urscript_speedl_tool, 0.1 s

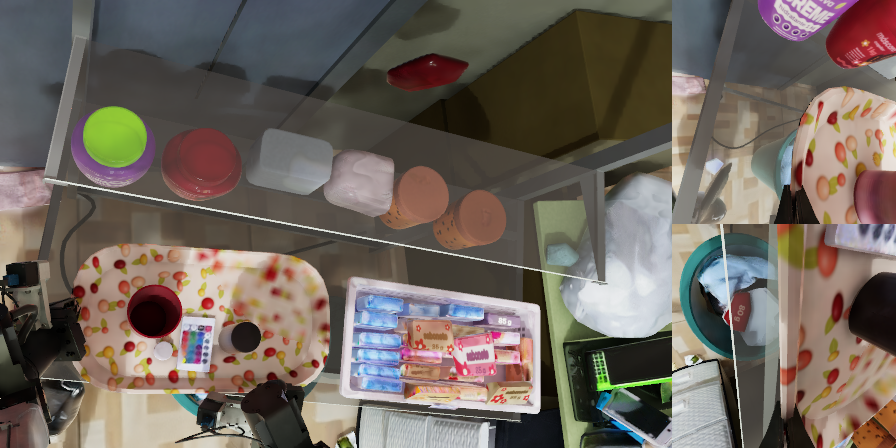R 303 995 -34, 10 87 48, -1 -48 87, 4. L 8 1004 88, 42 65 63, 84 -55 1, 5. Camera 1071, 38 90 22, 92 -39 0

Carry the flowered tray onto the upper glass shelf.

speedl(in_tool([-0.014, 0.079, -0.214, 0.02, -0.04, 0.08]), a=5) # right
rq_move(255) # right
speedl(in_tool([0.110, 0.123, -0.148, -0.05, -0.08, 0.06]), a=5) # left
rq_move(255) # left
